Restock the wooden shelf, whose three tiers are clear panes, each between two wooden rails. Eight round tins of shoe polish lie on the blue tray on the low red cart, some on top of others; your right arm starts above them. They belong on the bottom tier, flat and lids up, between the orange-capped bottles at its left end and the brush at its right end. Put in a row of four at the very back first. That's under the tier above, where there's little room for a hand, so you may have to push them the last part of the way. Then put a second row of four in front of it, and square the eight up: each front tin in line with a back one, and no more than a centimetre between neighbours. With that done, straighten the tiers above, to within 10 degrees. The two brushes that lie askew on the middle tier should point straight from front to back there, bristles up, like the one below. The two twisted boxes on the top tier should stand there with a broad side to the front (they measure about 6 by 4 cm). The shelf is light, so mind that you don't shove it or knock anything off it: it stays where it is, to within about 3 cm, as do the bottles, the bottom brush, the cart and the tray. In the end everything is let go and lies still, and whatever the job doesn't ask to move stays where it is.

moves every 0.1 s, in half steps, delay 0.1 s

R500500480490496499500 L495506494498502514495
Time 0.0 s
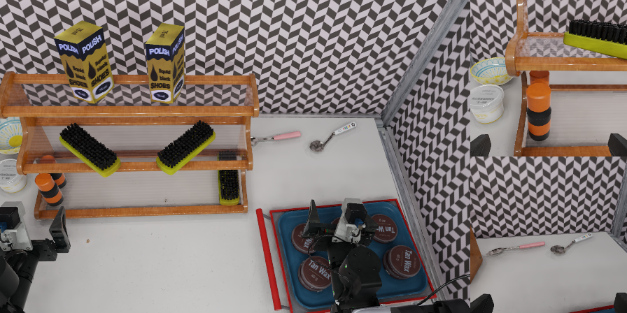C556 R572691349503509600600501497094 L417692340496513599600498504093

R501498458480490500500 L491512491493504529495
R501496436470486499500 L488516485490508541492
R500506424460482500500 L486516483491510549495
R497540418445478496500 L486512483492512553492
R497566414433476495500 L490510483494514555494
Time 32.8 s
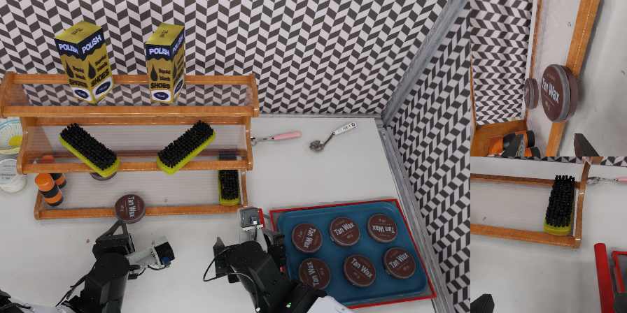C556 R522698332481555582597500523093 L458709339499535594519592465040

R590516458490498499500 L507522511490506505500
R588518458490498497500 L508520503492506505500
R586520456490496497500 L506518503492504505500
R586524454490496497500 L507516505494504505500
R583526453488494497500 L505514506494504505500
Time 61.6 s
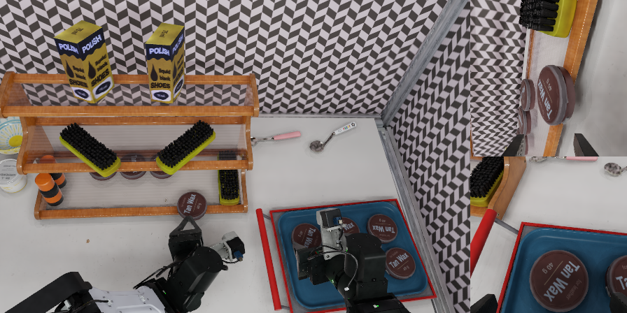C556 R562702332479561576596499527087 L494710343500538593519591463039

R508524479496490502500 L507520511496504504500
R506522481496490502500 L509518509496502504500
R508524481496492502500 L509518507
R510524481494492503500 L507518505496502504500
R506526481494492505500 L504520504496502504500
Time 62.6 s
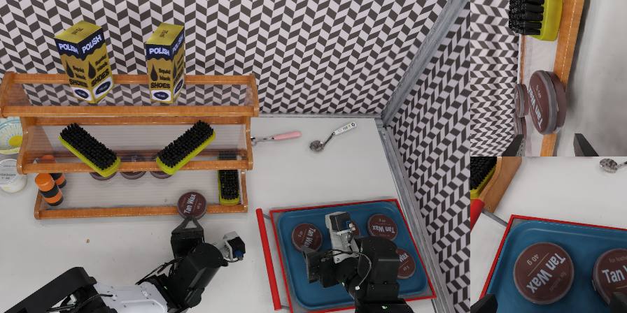C556 R566704332477560576596499529087 L494713345501540592516590460039

R494520481494496503500
R494516483494496503500
R497506490
R498500496
R500502496
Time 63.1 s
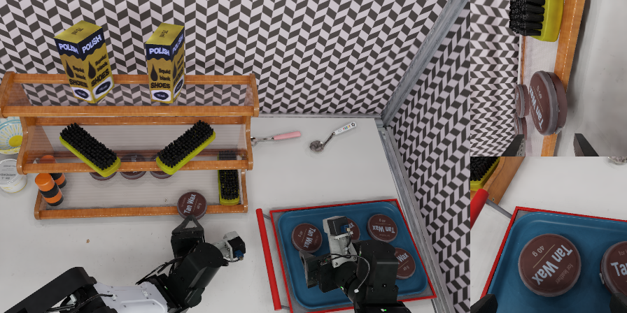C556 R565706330475562575595501532087 L495713345501540592516590460039

R502502496
R502502498
hold
hold
hold
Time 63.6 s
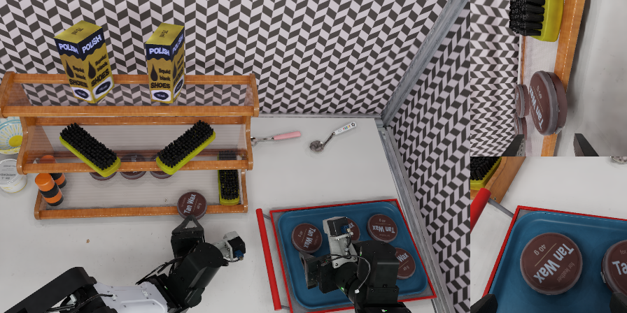C556 R565707330474562574595501532087 L495713345501540592516590460039

hold
L497502512
L497504525498504500500
L494504539
L495502543
R496514515 L499498546498504500500
R489526529 L503496546
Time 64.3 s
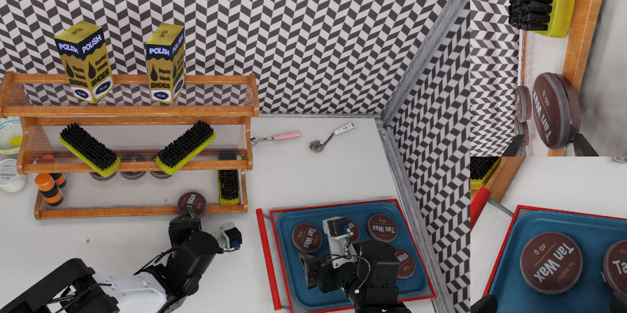C556 R565707329474562574595501532087 L493713351500541591516590460039

R484534542 L503498546
R482524552506500501500 L501502546
R484508554512502503500 L499510544494504501500
R486496556516502502500 L499512546494504503500
R486486554518502502500 L499512546494504503500
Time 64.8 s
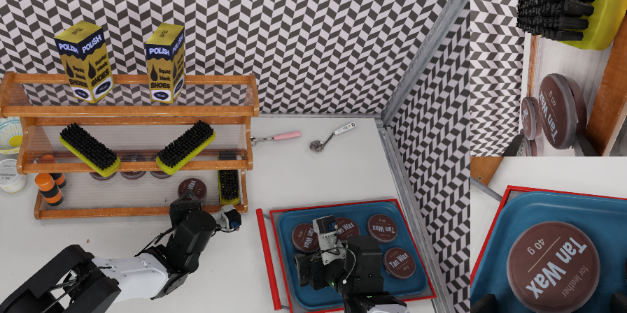C556 R564717333474567570595503532087 L492713361501541591516590460039

R487492546512502501500 L501512546496504502500
R490492533510502501495 L499512546496504502500
R492492523506502501495 L499512546496504502500
R496492515504502502492 L499508548
R495494511504502502492 L499508548
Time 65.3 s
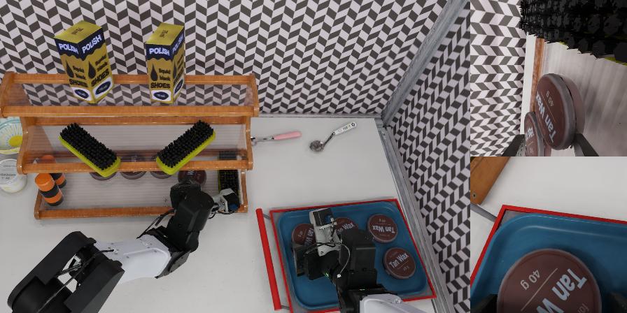C556 R562717339475564573595501532082 L492713372501542591516590459039

R495492511504502502492 L499504544498502500500
R495492511504500502492 L498502538
R495492509504500502492 L500504522
R497492508504500502492 L501506510
R497470508502500500495 L506508477
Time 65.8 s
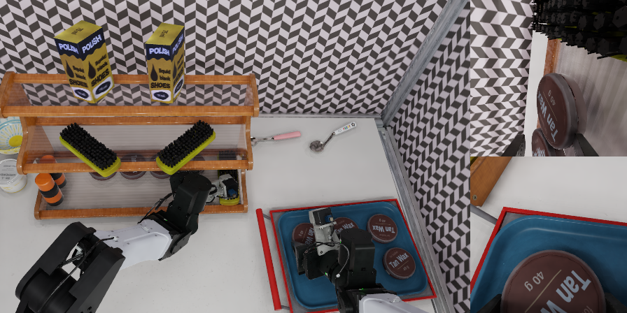C556 R562717339475563573595501532071 L491713380500542591516590459039

R497450506502500500495 L505508455
R486428504502500500506 L506504427
R475420497 L509488413
R460430488 L511484400500500498500
R458442482494502501500 L510480402
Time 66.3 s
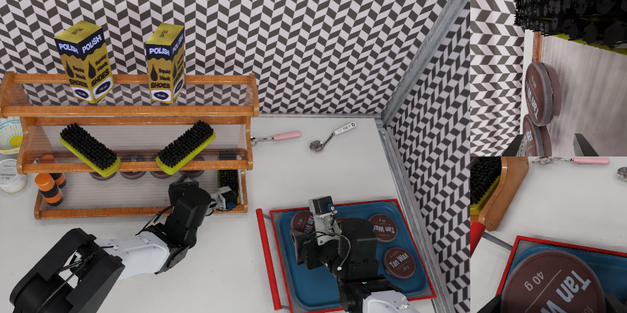C556 R559707342474560576595500532071 L490715373500542591515590458039

R449456479494504501500 L504474407504496496500
R447462478496504500500 L500470409505496493500
R439472478500506500500 L485470413505496493500
R438478481504508502500 L469466419505496493500
R436482483508510501500 L445462442509494491500
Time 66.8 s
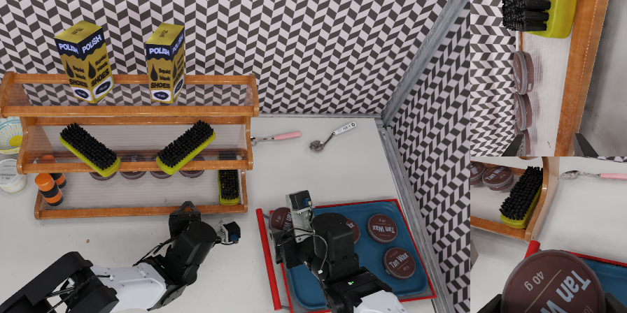C556 R544698338470560574593501537071 L491715352501544590511589456039

R436484489510510503500 L430456463511492489500
R435486497513512505500 L423458476513494487500
R434484505515512506500 L418462483511496489500
R431480512517512506500 L418464485511498489500
R429476516519512508500 L426464484511502491500
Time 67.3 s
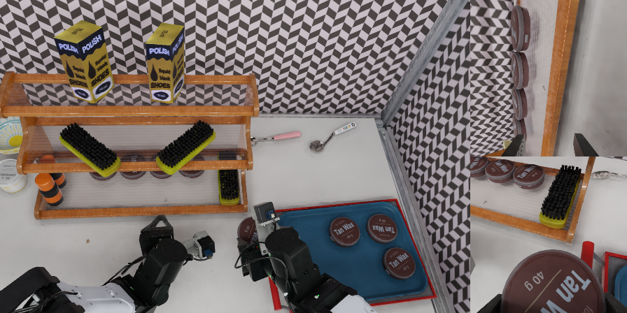C556 R527700333470559575593500538071 L476713344498544590513589457039

R426478520519512508500 L430464483511504491500
R426480522517512508500 L432466483511506493500
R426482526515510508500 L430468483511506493500
R427484528515510508500 L432468481511506493500
R427486530513510509500 L432470481511508493500
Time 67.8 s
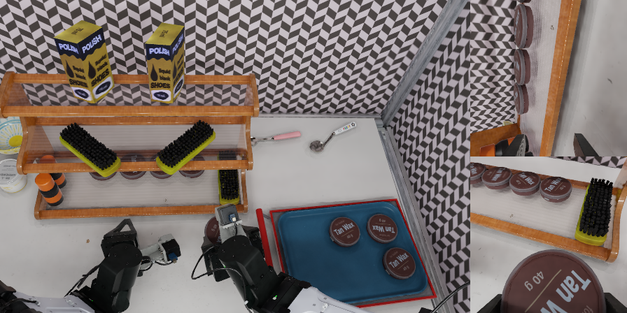C556 R512700334469555578593499537071 L460712341496543590515590458039

R427490528513508507500 L434468481511508493500
R426490526513508507500 L434470481511508493500
R426492526513508505500 L436470481511510495500
R426494524511508505500 L438474481511510495500
R426494524511508505500 L438474481510512497500
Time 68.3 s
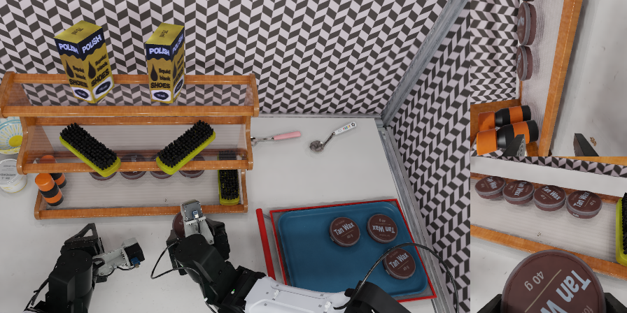C556 R493702338469550581593500536071 L440711337495542591517590460039

R428496524511506505500 L440476480510512497500
R428498524508506503500 L441474478512512497500
R428502524508506503500 L443478478510514497500
R426502522508506503500 L443480478510514499500
R428508518508506499500 L443478478510516499500
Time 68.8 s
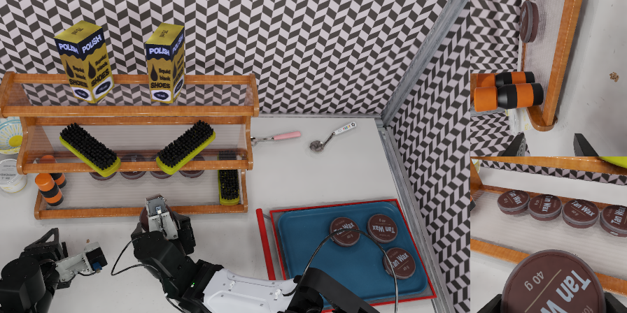C556 R475703342467545583593501536071 L422710333493541591519590461039

R430512518506506497500 L447480478510516499500
R433516517504506498500 L451480477510518499500
R436520519504506496500 L455482477508518499500
R442524518503506494500 L468484479508518501500
R450528518501506494500 L482486484506518501500
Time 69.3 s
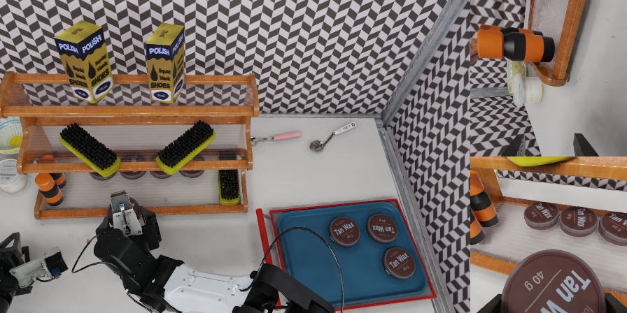C556 R457705345466541585593503536071 L405709329493539592521591464039

R463526512501506492500 L497490488506518499500
R473524511499506492500 L505490493504516500500
R481520510499504492500 L514490498504514500500
R485518510499504494500 L516492500504512500500
R489518507499504492500 L514492500504508500500
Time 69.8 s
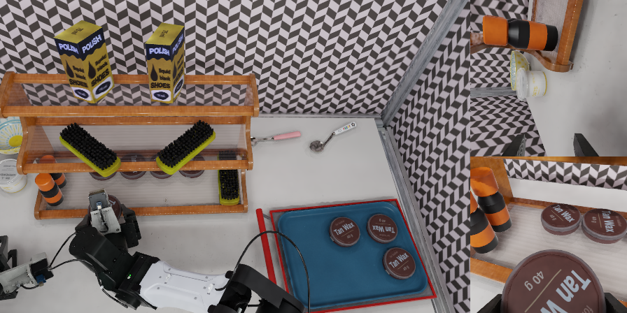C556 R448708348467540585593502535071 L401708328497537593519591464039

R491518507499504492500 L512494499502506500500
R492518505499504492500 L510494499502506500500
R494518505499504494500 L508494499
R494518505499504494500 L506494499
R496516504501504494500 L504494500
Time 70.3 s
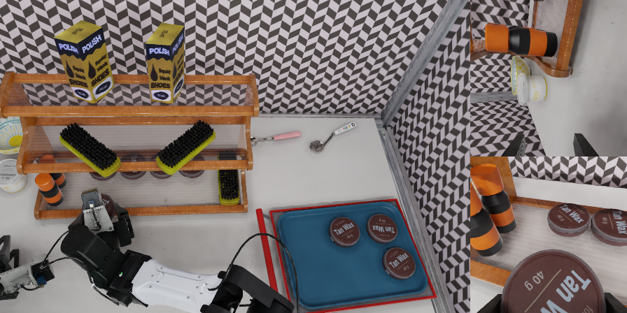C556 R444709349467541585594502535071 L403708328500537593518592464039

R500512502501504494500
R504510502501504494500
R506508501499504494500
R506506503501504494500
R508508503501504494500
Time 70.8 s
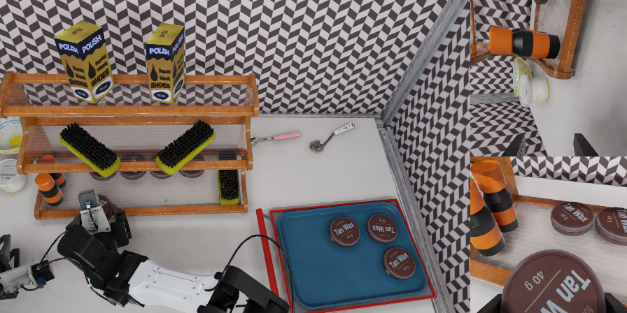C556 R443710349467541585594502535071 L403707328501536593518592465039

R508510503501504494500
R508510501
R506506501
hold
hold
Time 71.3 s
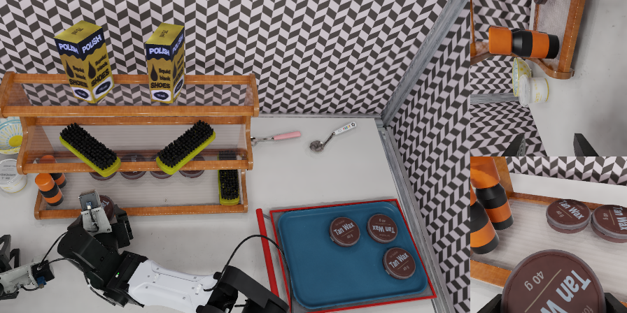C556 R444712349470541586594500534071 L403707328501536593518592464039

hold
hold
R493510513496498498500
R487524526494498499500
R486534534492498497500
R492546533489498495500
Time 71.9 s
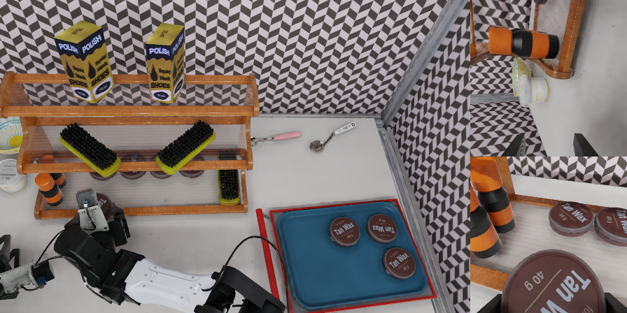C556 R441712350469541586594500533071 L403707328501536593518592464039

R503550528489498495500
R507544523492500497500
R506528515492498499514
R501514512494498501512
R503508508494498503518
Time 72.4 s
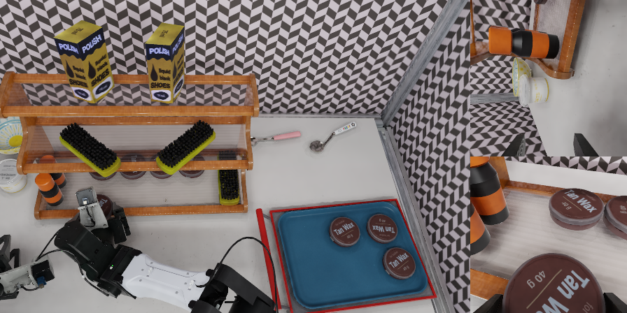C556 R440718354471544585594498533079 L403707328501536593518592464039

R505510506494498501510
R511502493494498501506
R516490482
R525472467
R530442459
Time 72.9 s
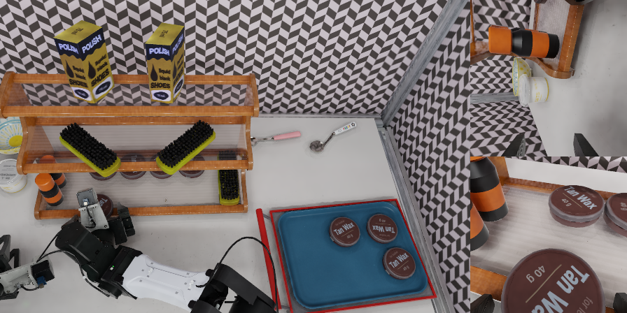C556 R442719353471545584594497534092 L403707328500536593518592464039

R546436457496500504500
R558432463497502506500
R576438476499504508500
R583442487499506512500
R588448492499506512500 L522504502
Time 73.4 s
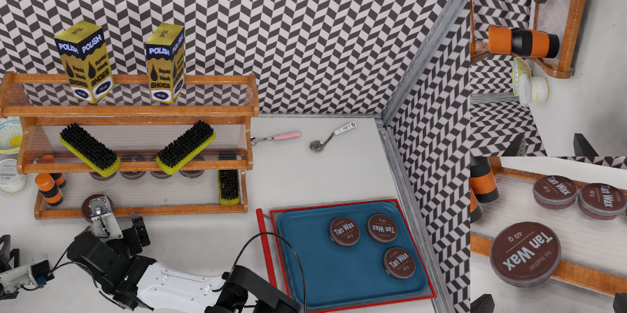C556 R452715344473550582594494534092 L403707328500536593518592464039

R586450495499506512500 L547506505500498500500
R588450498499506512500 L569506509
R586452499500506514500 L570502511504492500500
R586456495498504514500 L560498514506488499500
R584460491497504512500 L556500514506484499500
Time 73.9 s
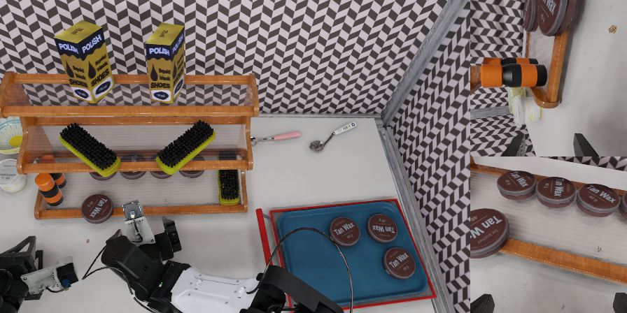C556 R470711341476551583595494531092 L416709328504538593515591462039

R585462491497504512500 L554504514504482498500
R585464489497502512500 L554504512504482498500
R585466489497502512500 L552502512504482498500
R585468489497502510500 L552498516504482498500
R585468489497502510500 L550496531506482497500
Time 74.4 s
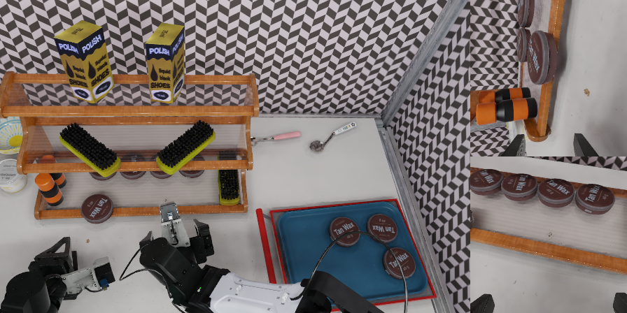C556 R487707339478552583596495528092 L432712329503539592515591461039

R587472485497500508500 L547496543504484498500
R589474484495500507500 L524506552500488496500
R587478485495500507500 L506508558496494496500
R587480485494500505500 L495512549494498499500
R590488480494500503500 L494516539492500499500
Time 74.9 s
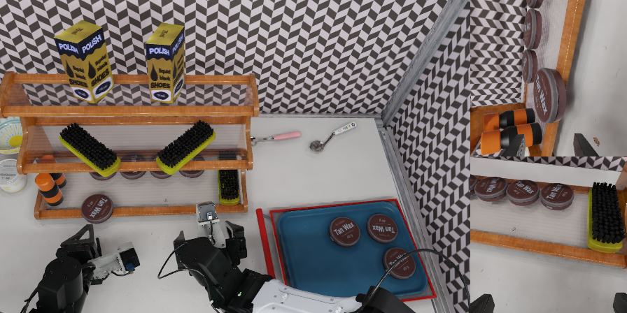C556 R504702337480552583597499524092 L441711338500537593517592464039

R593494482494500501500 L500518522492504499500
R593498482492498501500 L505518511494504499500
R593502484492498499500 L505514508
R591504484490498499500 L505510508
R589508482490498499500 L505508508
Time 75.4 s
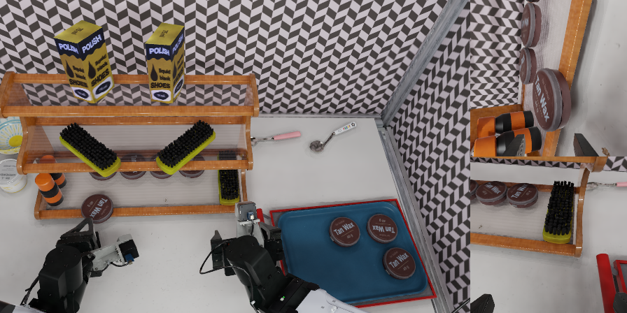C556 R521699336482553583598500521092 L440712341500539592517591462039

R589512484490498499500 L505506508
R589516482490498499500 L503506506
R587516483488498499500 L500502504
R585516483488498499500
R583516483488496499500
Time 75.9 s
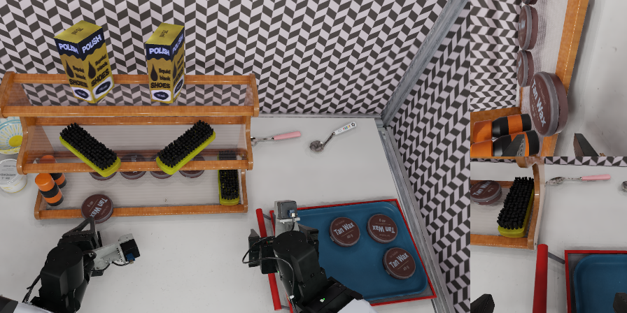C556 R541698336488555583599500515092 L440713341501540592517590461039

R580520481488496499500
R578520479488494499500
R576520480488494501500
R576520480488494501500
R572524478488492501496
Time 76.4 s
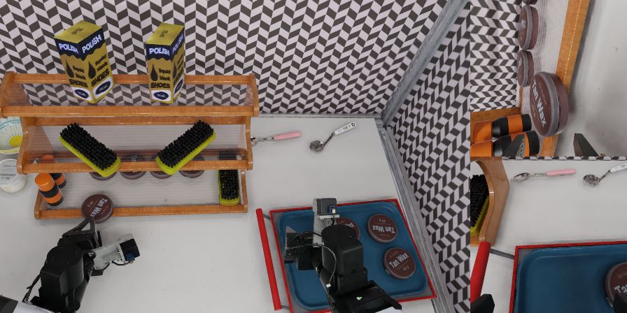C556 R561697337494558581600499508092 L440713341501540592517590461039

R568526477490492503500
R562532477490492503500
R550532476492490505500
R534530480494490505500
R522530482496488504500
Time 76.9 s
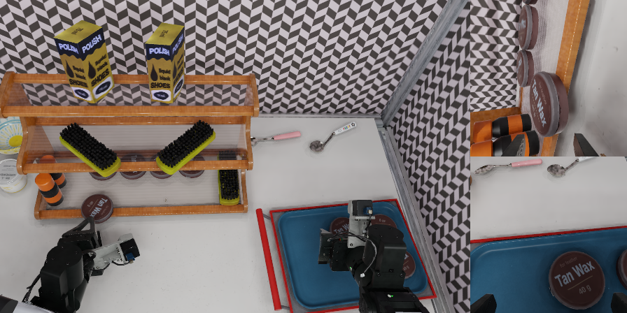C556 R577699336498561579600499503089 L440713341501540592517590461039

R514530484497490506500
R511526487499492506500
R507520489501492506500
R505516489503492506500
R501514490503492506500
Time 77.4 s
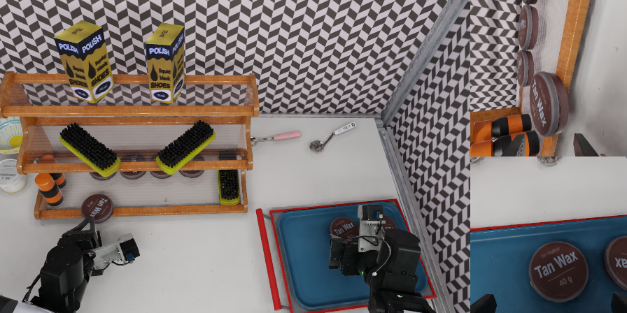C556 R583703335498563578600499504089 L440713341501540592517590461039

R501514490503494506500
R501514490501494506500
R505516489501496506500
R503516490501496506500
R497514490501494506500
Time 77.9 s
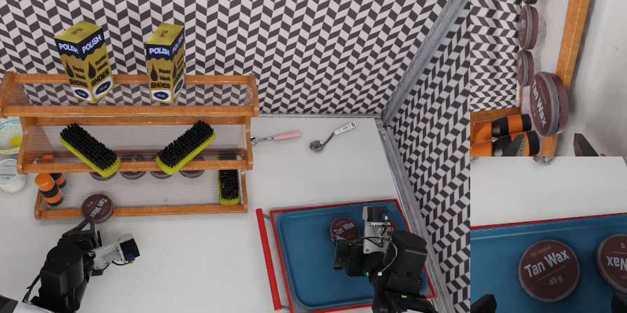C556 R586704335498563578600499504089 L440713341501540592517590461039

R493512489501494506500
R491510489501494506500
R491510489501494506500
R491510489501494506500
R491510489501496506500
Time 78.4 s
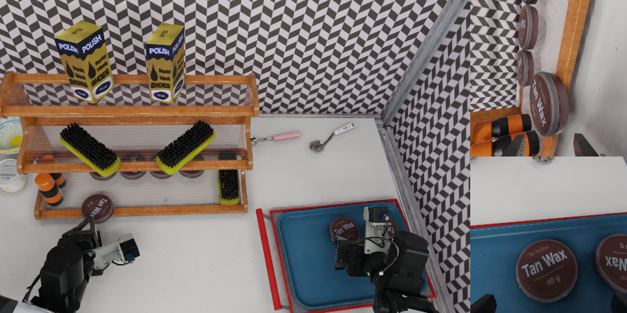C556 R586705335497563578600499504089 L440713341501540592517590461039

R491508491
R494500497
R498494500
R500494502
R500494500
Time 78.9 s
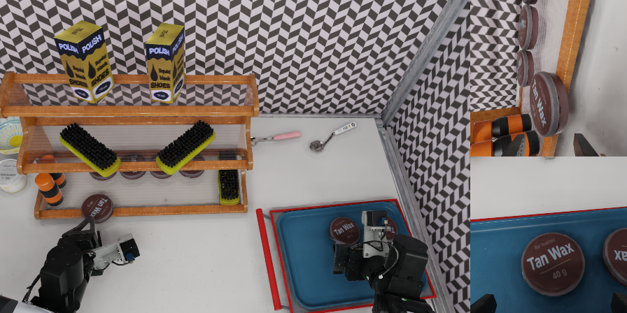C556 R585707334494563578600502506089 L440713341501540592517590461039

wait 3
R500504498
R500504498
hold
hold
R500516514 L499504510498504502500
R499528530 L496506521496508502500
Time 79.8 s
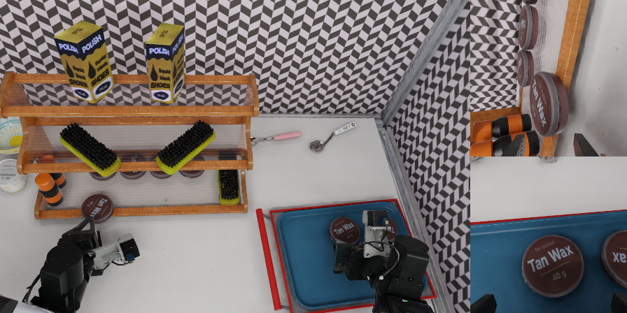C556 R585706334494562578600502506089 L440713341501540592517590461039

R501538544 L494506535494508503500
R498534553 L496508539492508503500
R500514556510500497500 L502508540492506503500
R502500558513500495500 L504508540492506503500
R504490556513500495500 L504510540494506503500
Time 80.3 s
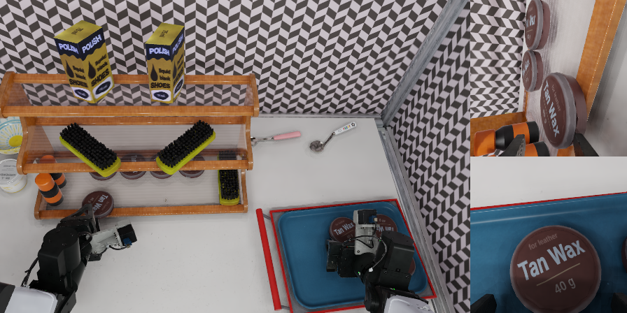C556 R585717338493567574600504506089 L438712350501540592517590460039

R504490552514500496500 L502510540494506503500
R502490540510500497495 L502510536496504502500
R501490528508500497495 L501508530
R500490520506500497492 L504508516
R500492518504500498492 L503508506
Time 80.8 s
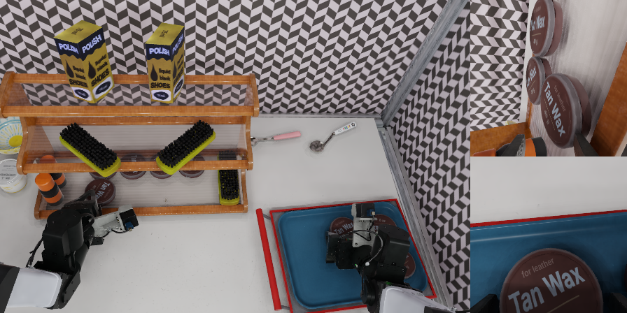C556 R585717343494564577600502506085 L438712358501540592517590460039

R500492516504500498492 L504500483
R500492516504500498492 L506496463
R502492514504500500492 L505490439500502502500
R501492510502500500492 L502478423
R501474506502500500492 L494468424506500499500
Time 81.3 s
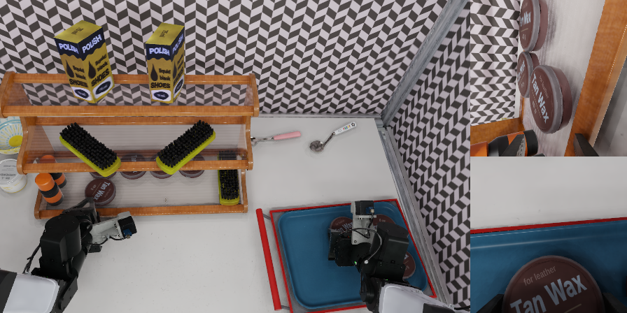C556 R585716344494563578600502506072 L437714352502543590517589457039

R500454504502500500495 L484466429510500499500
R486436500500498500495 L467470437512498499500
R472422497502496500506 L456476442510498499500
R453428491 L446476448510498501500
R444444482494494501500 L450474451512502501500
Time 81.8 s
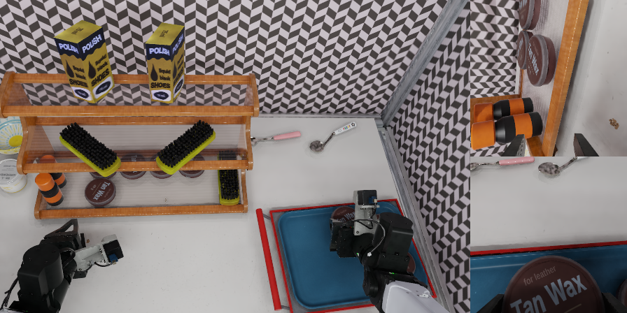C556 R582706347494560580600500508071 L431711338499542591518589459039

R435462475492496501500 L459476454512506501500
R435472473492498501500 L467480457510508501500
R431484473494498501500 L478482466510508501500
R433488475498500500500 L489482473508510503500
R433490477 L500486484506510503500
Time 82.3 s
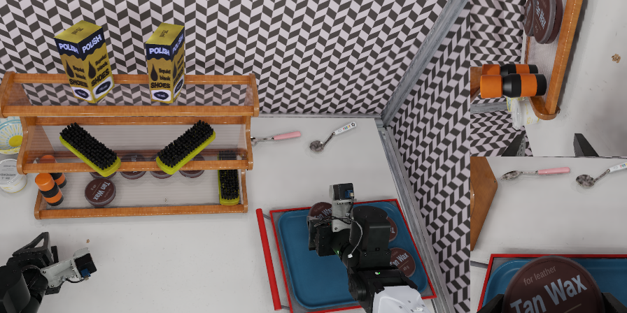C556 R566699344487561578599501516071 L420709330496539592520591463039

R433490479502502502500 L507488491506510501500
R435492479504504502500 L511492493504508502500
R438492481504504502500 L509494493502506502500
R436492481506504499500 L509496491502506502500
R436494483506506499500 L507496493
